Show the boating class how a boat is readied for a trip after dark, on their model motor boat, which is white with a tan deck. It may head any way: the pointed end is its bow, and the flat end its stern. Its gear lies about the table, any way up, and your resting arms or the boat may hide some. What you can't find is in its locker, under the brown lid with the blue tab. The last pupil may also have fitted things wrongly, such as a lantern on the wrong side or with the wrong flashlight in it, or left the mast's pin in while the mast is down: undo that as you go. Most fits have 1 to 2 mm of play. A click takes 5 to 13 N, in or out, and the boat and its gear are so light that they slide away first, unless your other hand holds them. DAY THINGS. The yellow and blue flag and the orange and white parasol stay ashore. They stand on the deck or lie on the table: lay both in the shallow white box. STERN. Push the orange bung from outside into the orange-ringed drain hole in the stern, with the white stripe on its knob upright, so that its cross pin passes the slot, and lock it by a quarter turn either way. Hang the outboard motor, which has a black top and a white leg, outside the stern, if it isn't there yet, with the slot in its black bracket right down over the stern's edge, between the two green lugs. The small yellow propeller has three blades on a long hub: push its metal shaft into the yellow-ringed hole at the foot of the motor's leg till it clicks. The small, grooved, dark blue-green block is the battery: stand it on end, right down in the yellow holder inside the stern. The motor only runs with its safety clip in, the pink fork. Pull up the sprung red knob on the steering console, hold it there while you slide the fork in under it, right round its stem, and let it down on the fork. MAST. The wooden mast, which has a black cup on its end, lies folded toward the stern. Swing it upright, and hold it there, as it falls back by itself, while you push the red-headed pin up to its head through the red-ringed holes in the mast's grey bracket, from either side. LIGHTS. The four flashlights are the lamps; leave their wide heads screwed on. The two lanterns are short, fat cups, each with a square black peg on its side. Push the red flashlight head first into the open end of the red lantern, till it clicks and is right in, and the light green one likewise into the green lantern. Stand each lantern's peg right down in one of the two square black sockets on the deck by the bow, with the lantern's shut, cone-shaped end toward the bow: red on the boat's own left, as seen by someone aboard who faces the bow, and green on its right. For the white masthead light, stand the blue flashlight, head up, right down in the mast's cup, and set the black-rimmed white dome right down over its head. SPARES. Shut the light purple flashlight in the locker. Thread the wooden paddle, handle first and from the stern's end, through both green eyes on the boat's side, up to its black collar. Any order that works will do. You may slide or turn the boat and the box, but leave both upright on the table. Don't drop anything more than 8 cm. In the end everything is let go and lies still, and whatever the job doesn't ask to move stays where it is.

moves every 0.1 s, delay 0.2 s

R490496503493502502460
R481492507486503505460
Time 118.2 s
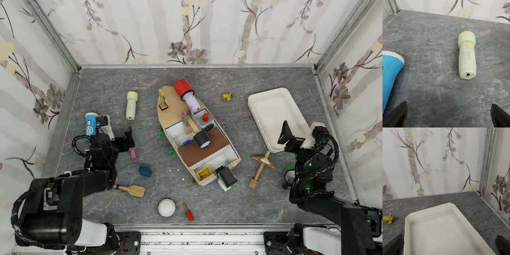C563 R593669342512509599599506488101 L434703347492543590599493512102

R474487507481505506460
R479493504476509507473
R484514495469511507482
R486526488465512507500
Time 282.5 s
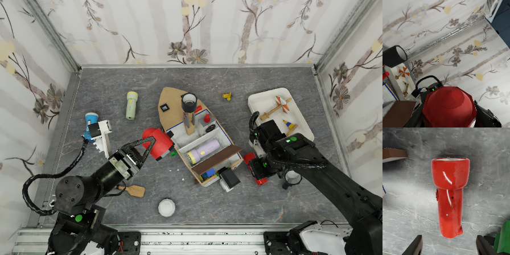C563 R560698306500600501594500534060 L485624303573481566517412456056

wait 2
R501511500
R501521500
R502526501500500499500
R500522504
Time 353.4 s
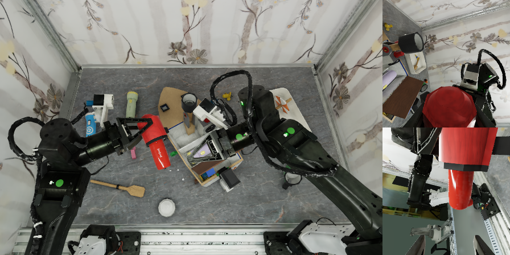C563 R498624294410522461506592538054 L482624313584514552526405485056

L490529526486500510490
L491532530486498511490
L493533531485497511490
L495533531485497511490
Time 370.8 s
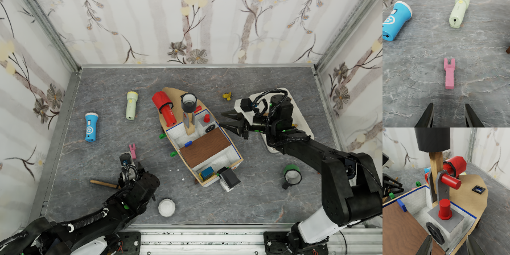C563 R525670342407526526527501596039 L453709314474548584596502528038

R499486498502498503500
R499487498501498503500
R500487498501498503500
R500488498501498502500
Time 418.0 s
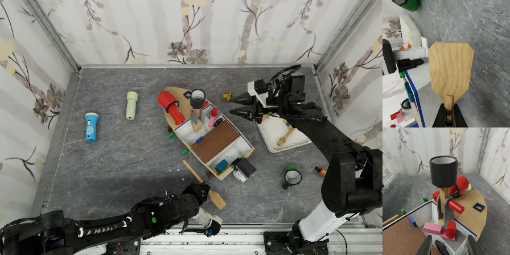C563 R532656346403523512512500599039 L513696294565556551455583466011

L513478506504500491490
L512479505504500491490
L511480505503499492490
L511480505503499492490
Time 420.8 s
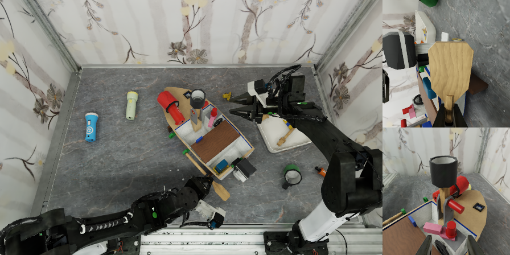C563 R532656346403523512512500599039 L516690299569548555464588469011

L497501505500500500490
L496501506
L490502508500503501490
L485503507500506501490
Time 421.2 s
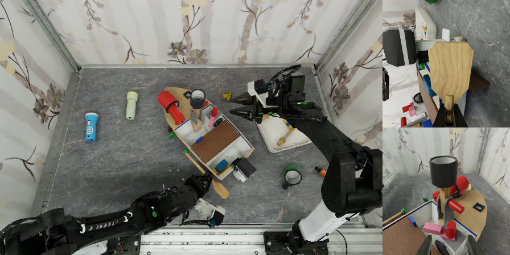C563 R532656346403523512512500599039 L515690301568547556464588469011

L484503507500507501490
L487502505500507501490
L489503506500506501490
L489503507500505501490
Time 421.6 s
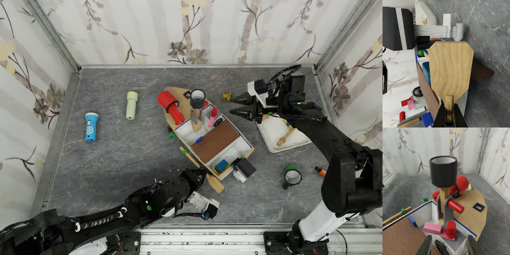C563 R532656346403523512512500599039 L511690306568547556464588469011

L493503501500505501490
L495502500500506500490
L496502499499506500490
L494502502499505500490
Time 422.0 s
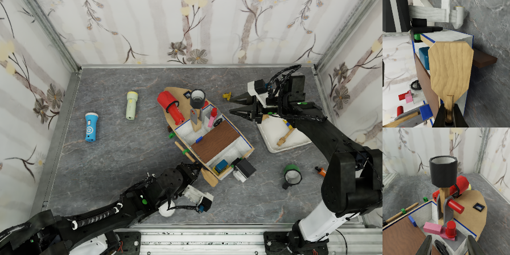C563 R532656346403523512512500599039 L507690310568548556463588469011

L497502498500505500490
L498501497500505500490
L497501497500505500490
L496501500499504499490
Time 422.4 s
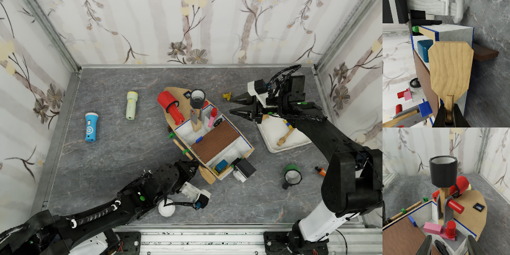C563 R532656346403523512512500599039 L505690312568548555463588470011

L495502500499504499490
L497502498499504500490
L500502495500505500490
L501502494500505500490
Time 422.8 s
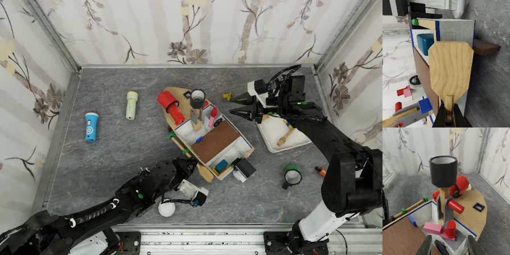C563 R532656346403523512512500599039 L503690314568548555463588469011

L501502494499504500490
L501502494499504499490
L501502494499504499490
L501502494499503499490
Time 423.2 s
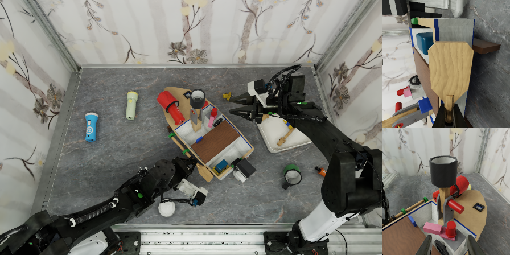C563 R532656346403523512512500599039 L503690314568548555463588470011

L501502495
L501502497
L500502498
L500502499
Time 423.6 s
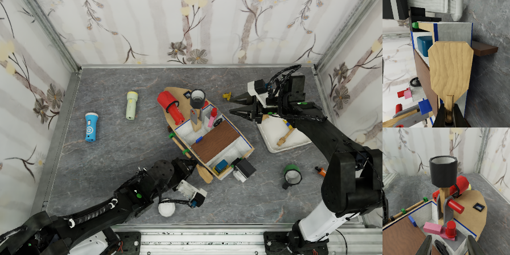C563 R532656346403523512512500599039 L504690313570547553463588471011

L500502499
hold
L499502499
L499502500
L499502500
L499502500
L499502500
L499502500
L498501502
L498501504
L498501504500499501490
L498501505
L497501507500498501490
L497501508
L497501508500497501490
L498501508
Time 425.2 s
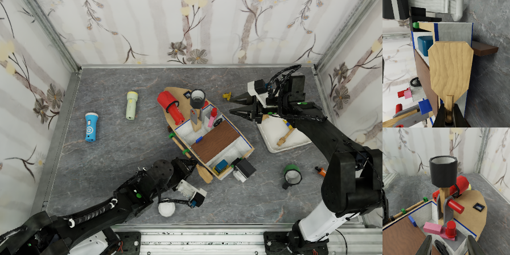C563 R532656346403523512512500599039 L503690314570547553463588471011

L496501509
L494501511
L493501511500500501490
L492501510500502501490
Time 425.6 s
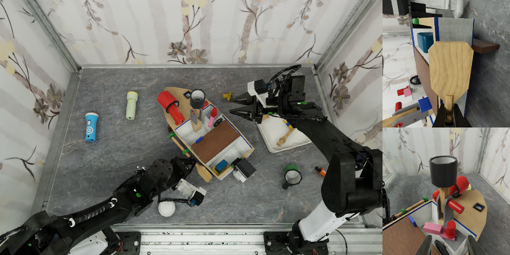C563 R532656346403523512512500599039 L503690315570547554464588470011

L492501509
L492502509
L493502507500501502490
L494502507
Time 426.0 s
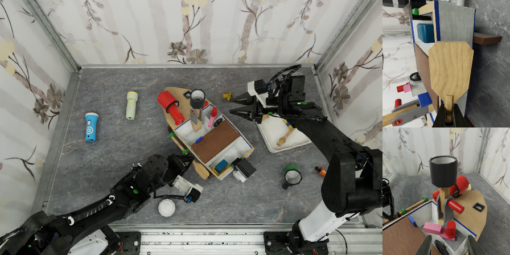C563 R532656346403523512512500599039 L500690317571547553464589471011

L496502505
L497502504
L497502505
L497502505
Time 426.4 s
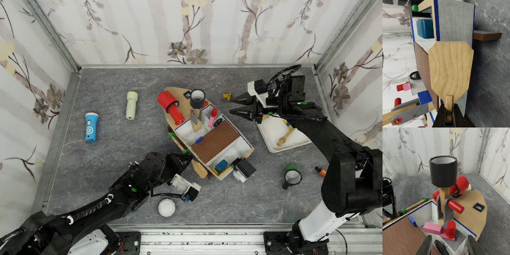C563 R532656346403523512512500599039 L500690318572546552464589471011

L497502504
L498502504
L499502503
L499501503
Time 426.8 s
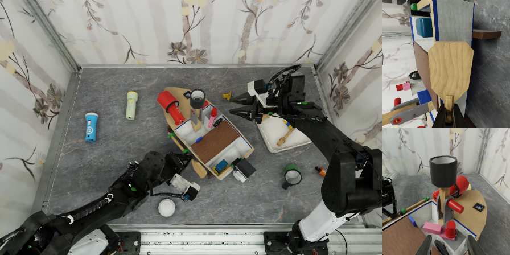C563 R532656346403523512512500599039 L499690318572547552463588472011

L499501502
L499501502
L499501502
hold
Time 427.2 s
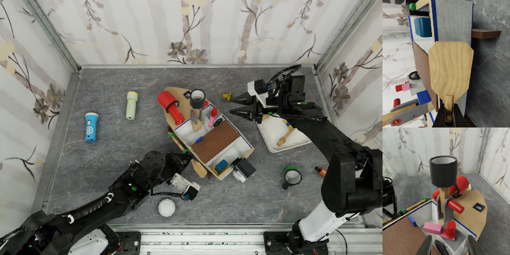C563 R532656346403523512512500599039 L499690318571547551462588471011

L499501501500500500515
L499501501500500500515
L499500500500500500513
L501496500
L501496500
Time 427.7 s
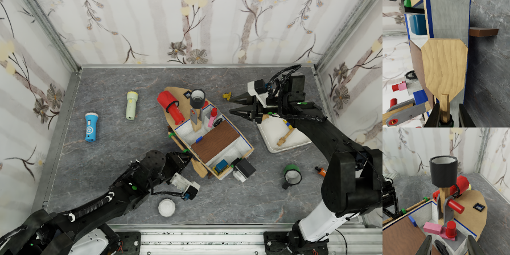C563 R532656346403523512512500599039 L499692319570549552461587470024

L501496500
L501496500
L501496500
L501496500
L501496500
L501496500
L501497500
L501498500
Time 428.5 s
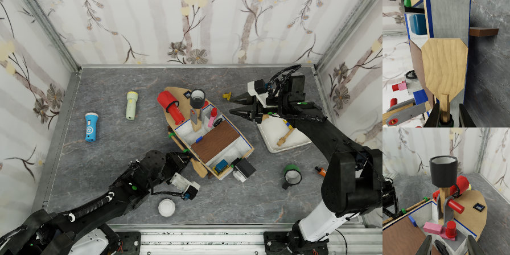C563 R532656346403523512512500599039 L499691319570549552461587470025

L501499499
L501499499
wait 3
R512498494494505498539 L491492491
R524497489488510497539 L481485483
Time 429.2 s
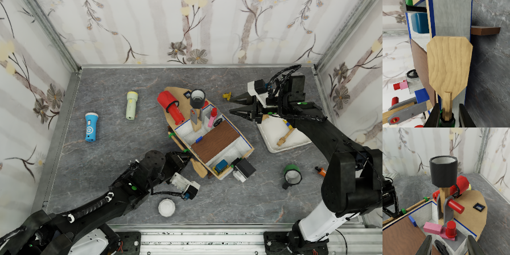C563 R532656346403523512512500599039 L498691319570548552462588471025

R534496485483514496520 L474485481498499498500
R538493482481517496500 L473494481494497498500
R537495482479517496500 L475512491488493497535
R535501481477517496500 L476522498485489494535
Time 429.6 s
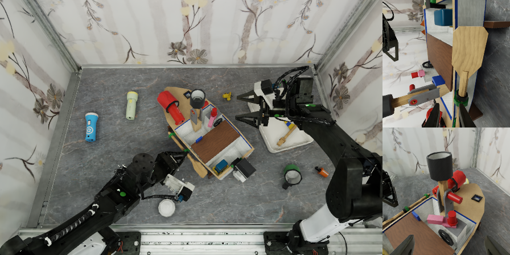C563 R538655345405526518521509597078 L493681317571541557467591476025

R535506481475518497500 L477524506483485490519
R535508479474518497500 L479520510484483486500
R534508477475518498500 L482512515487482483500
R533507477476518498500 L483508517488481482500
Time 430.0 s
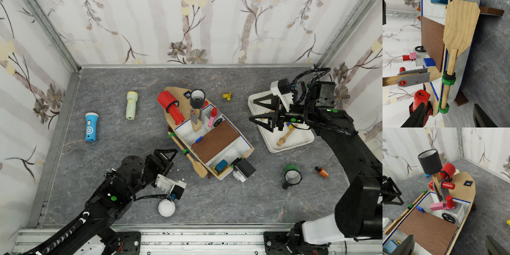C563 R551654342411534529539528588078 L483686317565543562478589461059

R532509476475518499500 L482507518489480482500
R532510476475518499500 L481506519490480482500
R531511475475518500500 L479507520490479482500
R530512473475518500500 L478508520489478482500
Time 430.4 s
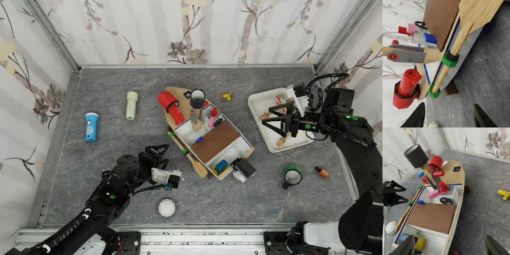C563 R560654339416541537552542574078 L479689321560541569497587451059

R528513472476518500500 L478507520490478482500
R527513472476518500500 L478507520490478482500
R526514472476518501500 L477508520490477482500
R526515472476519502500 L476509520490477482500
